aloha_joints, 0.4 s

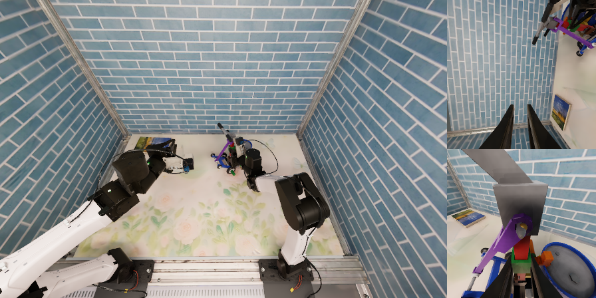R joints 19 107 52 43 -7 -3, 489 -116 150, 88 43 -21, 45 -89 2, 26. L joints -38 65 58 -2 -20 82, 340 113 355, 94 -30 -14, -16 -4 -99, 21. Camera -53 -58 801, 64 -1 -77, -1 -100 1
[-0.658, 1.129, 1.019, -0.040, -0.345, 1.432, 0.23, 0.330, 1.875, 0.911, 0.756, -0.128, -0.059, 0.29]

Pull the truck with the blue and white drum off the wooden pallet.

[-0.658, 1.129, 1.019, -0.040, -0.345, 1.432, 0.22, 0.342, 1.876, 0.908, 0.766, -0.109, -0.087, 0.16]
